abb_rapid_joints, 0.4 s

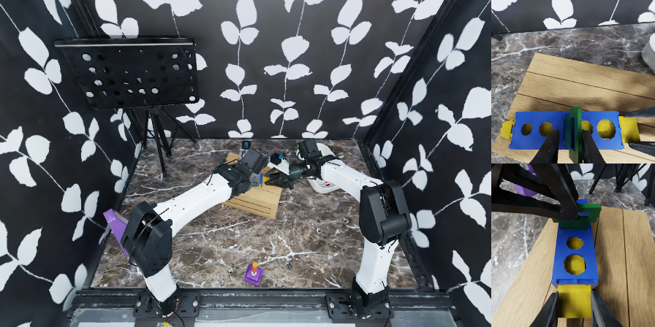R joints 19 111 83 -28 -53 -51, 391 -26 149, 6 86 -50, 100 -6 0, 33. L joints -42 98 82 -35 -27 -28, 387 62 195, 71 -4 -70, -6 -100 -1, 22. Camera -120 63 871, 63 0 -78, 1 -100 1
T_ROB_R: MoveAbsJ [18.8,111.3,83.3,-27.7,-52.6,-51.0], vmax, fine, tool0;
T_ROB_R: g_MoveTo 33.4;
T_ROB_L: MoveAbsJ [-42.4,97.8,82.2,-34.9,-26.9,-28.0], vmax, fine, tool0;
T_ROB_L: g_MoveTo 21.7;

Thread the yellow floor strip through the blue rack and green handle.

T_ROB_R: MoveAbsJ [18.6,110.7,82.7,-27.6,-52.3,-50.7], vmax, fine, tool0;
T_ROB_R: g_MoveTo 21.9;
T_ROB_L: MoveAbsJ [-42.9,92.0,80.4,-38.3,-24.2,-23.9], vmax, fine, tool0;
T_ROB_L: g_MoveTo 22.1;
